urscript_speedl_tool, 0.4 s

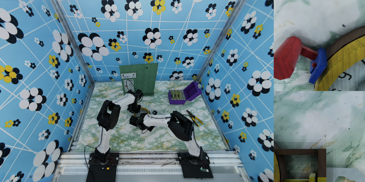R 100 868 378, 39 80 46, 76 1 -65, 15. L -33 855 466, 1 100 1, 98 -1 -22, 27. Camera 893, -1 77 64, 100 2 0

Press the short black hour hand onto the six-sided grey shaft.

speedl(in_tool([0.000, 0.000, 0.000, 0.00, 0.00, -0.01]), a=5) # right
rq_move(255) # right
speedl(in_tool([0.001, -0.070, -0.090, 0.01, -0.02, 0.14]), a=5) # left
rq_move(179) # left
